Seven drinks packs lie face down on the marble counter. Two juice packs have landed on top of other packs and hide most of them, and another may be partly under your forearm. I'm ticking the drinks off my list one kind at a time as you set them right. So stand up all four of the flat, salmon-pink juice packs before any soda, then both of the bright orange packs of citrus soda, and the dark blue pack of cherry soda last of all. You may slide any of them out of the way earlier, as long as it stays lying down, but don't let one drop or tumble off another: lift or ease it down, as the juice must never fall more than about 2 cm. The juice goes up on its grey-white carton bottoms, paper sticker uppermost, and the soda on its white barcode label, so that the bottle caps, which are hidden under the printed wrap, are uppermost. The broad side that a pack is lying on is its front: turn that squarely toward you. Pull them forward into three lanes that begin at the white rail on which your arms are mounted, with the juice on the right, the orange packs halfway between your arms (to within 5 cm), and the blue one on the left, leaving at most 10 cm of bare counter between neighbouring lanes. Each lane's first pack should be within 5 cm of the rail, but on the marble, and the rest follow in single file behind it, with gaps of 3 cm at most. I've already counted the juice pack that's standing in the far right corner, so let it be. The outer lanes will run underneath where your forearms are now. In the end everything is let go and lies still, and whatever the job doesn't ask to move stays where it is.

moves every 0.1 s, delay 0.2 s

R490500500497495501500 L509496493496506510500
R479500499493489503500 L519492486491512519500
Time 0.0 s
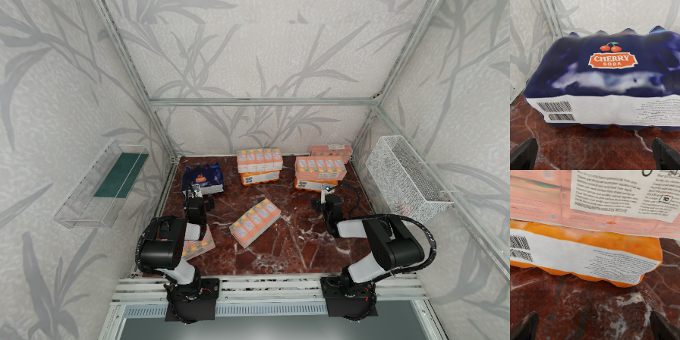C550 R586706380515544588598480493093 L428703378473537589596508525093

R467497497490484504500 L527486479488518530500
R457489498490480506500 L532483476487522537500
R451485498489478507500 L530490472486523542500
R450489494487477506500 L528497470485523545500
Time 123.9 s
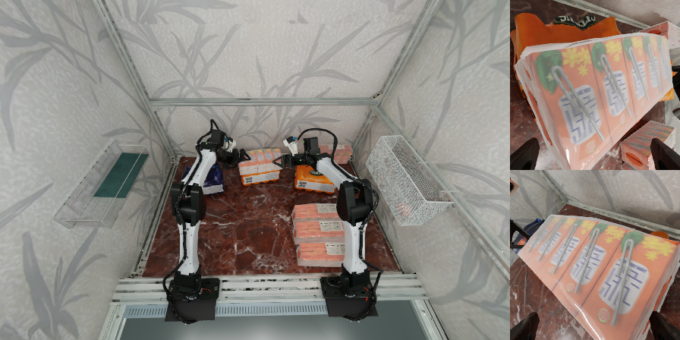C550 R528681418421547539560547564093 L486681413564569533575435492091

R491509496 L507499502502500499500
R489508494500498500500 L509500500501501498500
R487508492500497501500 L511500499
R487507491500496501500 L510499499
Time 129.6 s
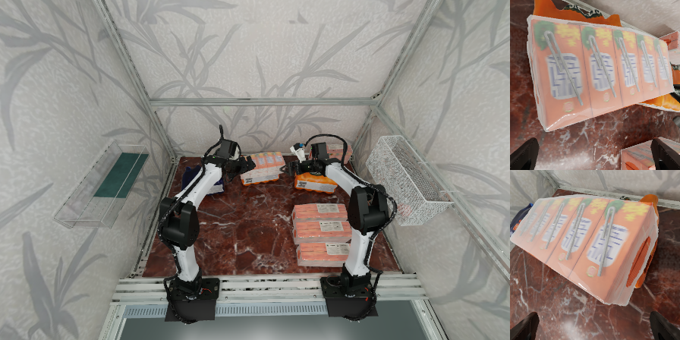C550 R538680405427555540567546558093 L492673397543572554585447504092

R534480481502513487500 L511492508528447483500
R533485481502513488500 L510493507531447476500
R533488481502513488500 L503502509531449469500
R532488483502513489500 L497516509531450464500
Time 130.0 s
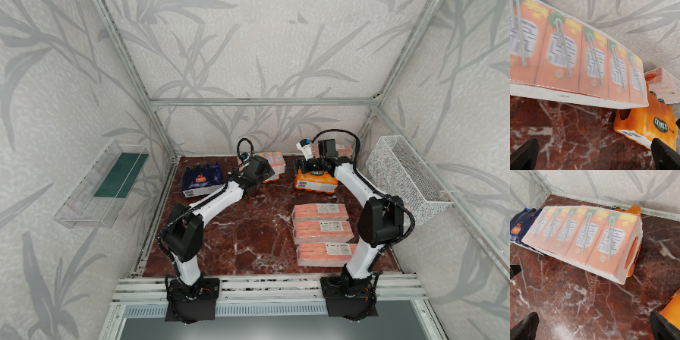C550 R543670399435559548575538554093 L509673392523557579577440520092

R530485486504513490500 L486524514530454459500
R529484487505512491500 L479523517531457455500
R526482489506511492500 L472511522531463454500
R523480492507509494500 L468501523531467455500
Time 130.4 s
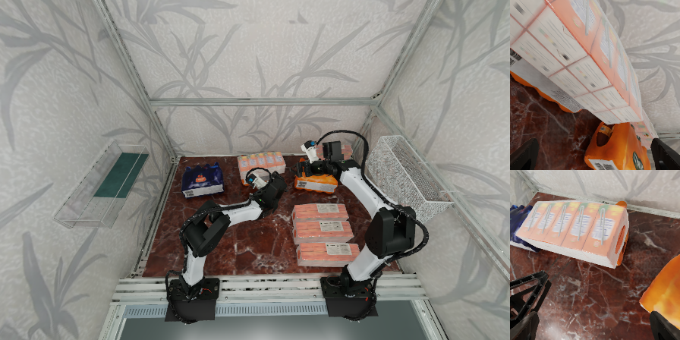C550 R548667393443562554581531550093 L518686391505532595548416526092

R520485496505508495500 L470488517524476467500
R517490499504507496500 L472481511517482478500
R516495500502506496500 L475477508511486487500
R516496501502506496500 L477482507506489493500
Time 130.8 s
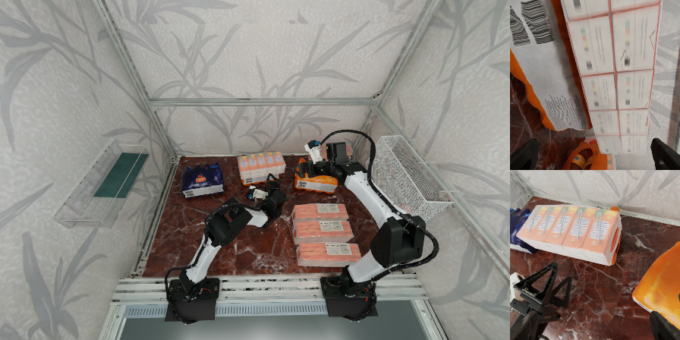C550 R551662390447561559584526548093 L516694396490511599511401512092

R515495501502506497500 L478489506503490497500
R515494501502506497500 L479492506502491499500
R514494500502505498500 L484494505501493500500
R510495500501504498500 L487495505500495500500
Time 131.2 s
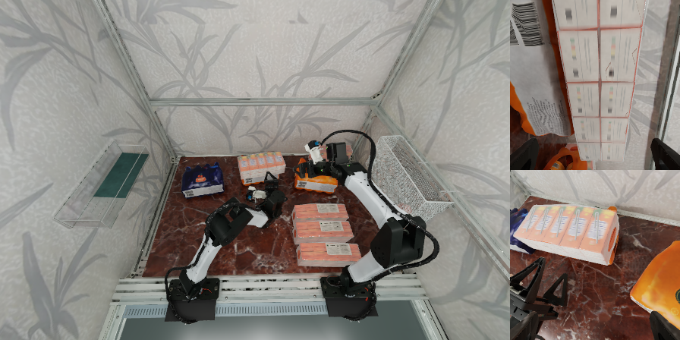C550 R551663390449562560585525547093 L514690396486505599502400506092

R507499500 L492496503500497500500
R505502501 L497496501
R503502501 L501496500
L502497500
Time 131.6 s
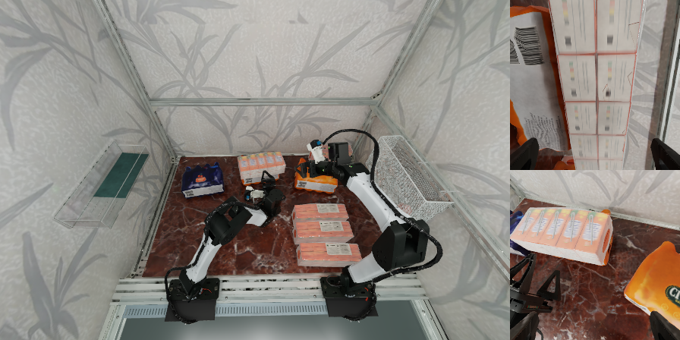C550 R553661390452562562587522545093 L510690397480505598501400505092

L502497500
L502496500
L502496500
L502496500
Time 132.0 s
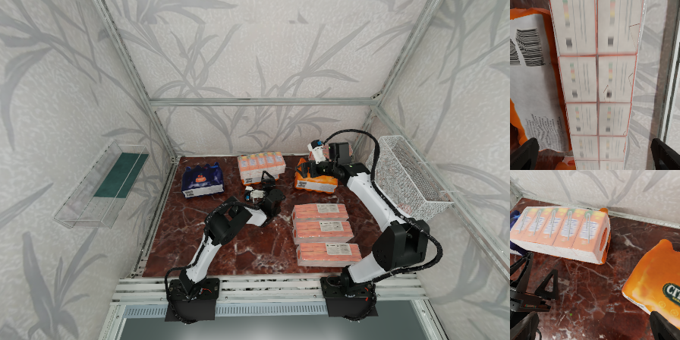C550 R554661390452562562587522544093 L510690397480505598501400505092

L502497500
L502498500
hold
hold
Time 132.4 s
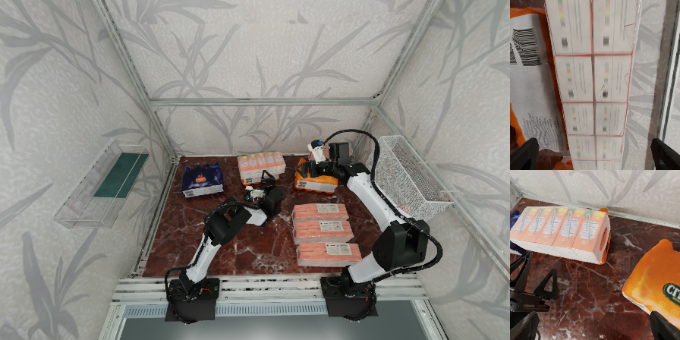C550 R554661390452562562587522544093 L510689397480505598501400505092

L501500505
L501500509
L500501513500502500500
L498505515
L496509515
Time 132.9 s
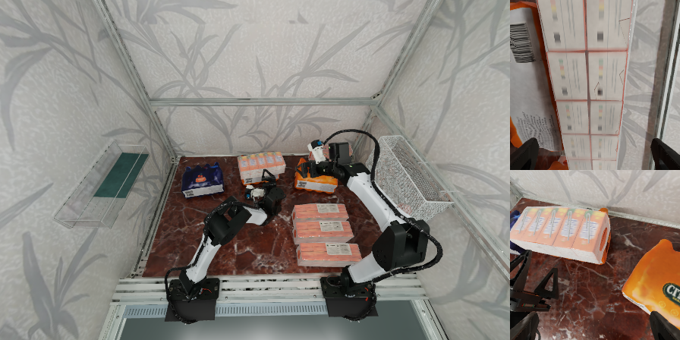C550 R554661390452562562587522544093 L511687398481504598500400504092

L497511514498501503500
L499514512498501503500
L499517511497501504500
L499519509497501504500
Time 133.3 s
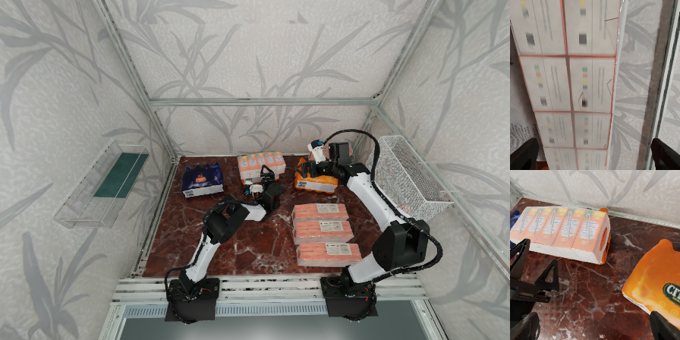C550 R554661390452562562587522544093 L510684402481503598498400502092

L499522509496500505500
L499523510496500505500
L499524509496500505500
L499525508496500505500
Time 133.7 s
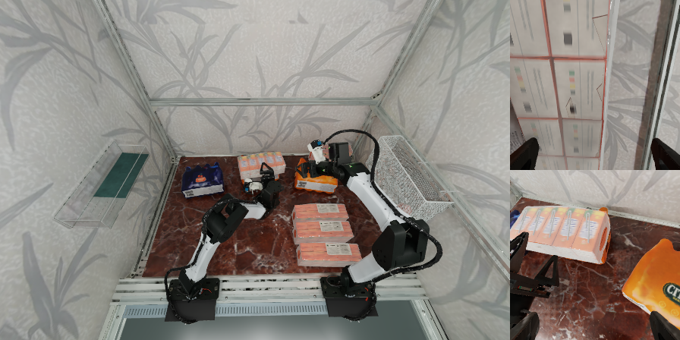C550 R554662390452562562587523544093 L510683404481502598497400502092

L498525507496500505500
L497525507497500504500
L497525506497500504500
L497525506497500504500
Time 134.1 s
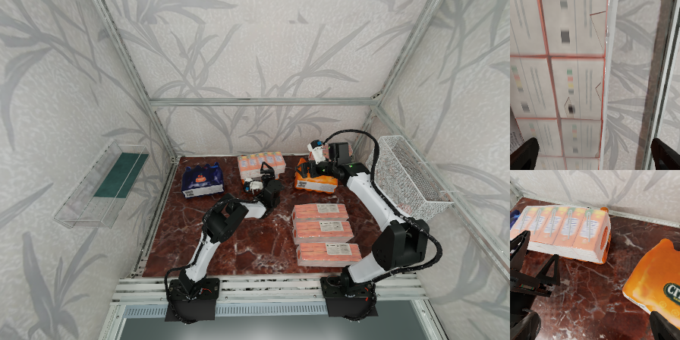C550 R554662390452562562587523544093 L510683405481503598497400502092

L497522505497500504500
L496513504498500503500
L496505502
hold
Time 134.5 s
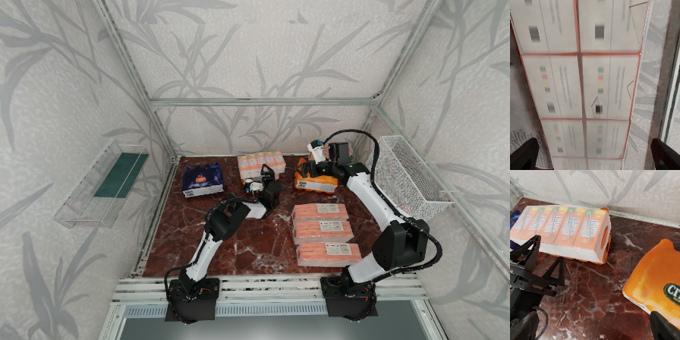C550 R554661390452562562587523544093 L510688406482505598500400505092

L504502497
L504501497
L502501498
L501501498
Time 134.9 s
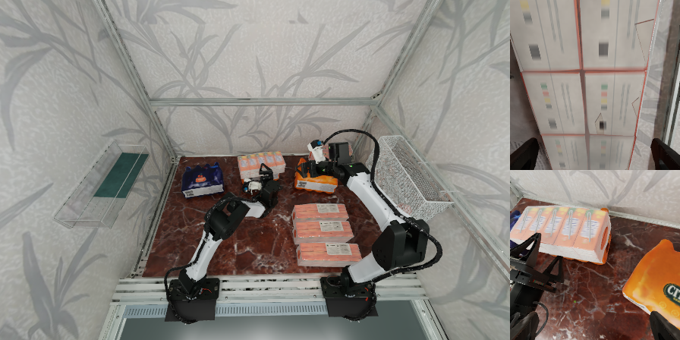C550 R554661390452562562587523544093 L508688407481505598501400505092

L501502498
L501502498
L501502498
L501503498
L501503498
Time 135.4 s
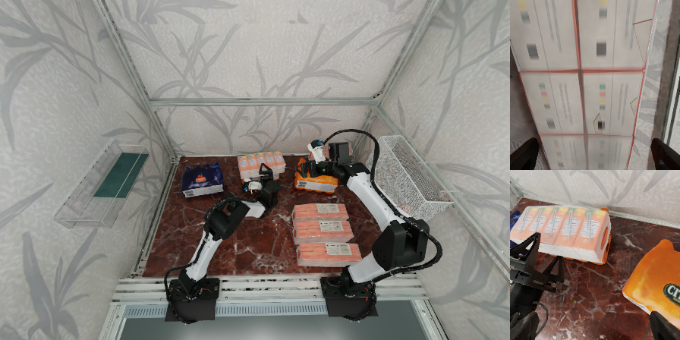C550 R554661390452562562587523544093 L508688407481504598501400505092

L501502499
L500502499
L499502499
L499502499
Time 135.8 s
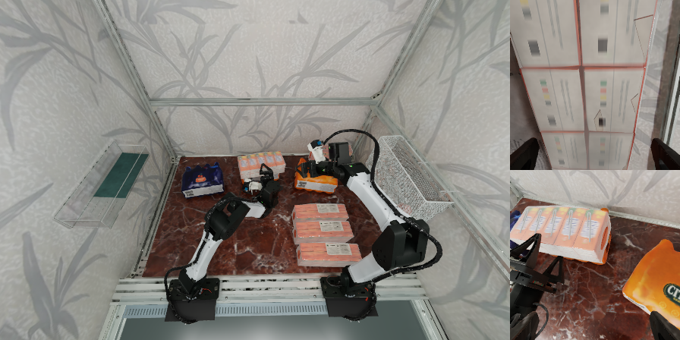C550 R554661390452562562587523544093 L509688407482505598501400505092

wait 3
L499499503
L499499506
L499499509
L498498511
L499496513
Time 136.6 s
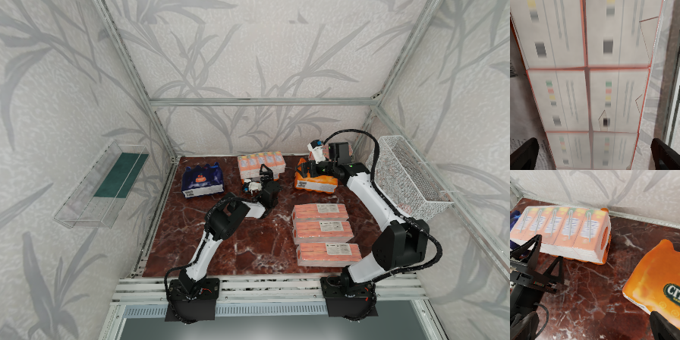C550 R554661390452562562587523544093 L509689407482505598501400505092

L498493515
L497492514
L496493511
L497494509500499500460
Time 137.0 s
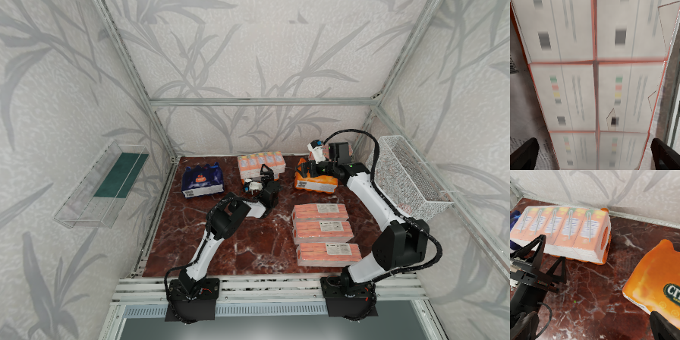C550 R554661390452562562587523544093 L509690408483505598501400505092

L498495508500499500460
L498494507500499500460
L498495507500499500460
L498495507500499500460
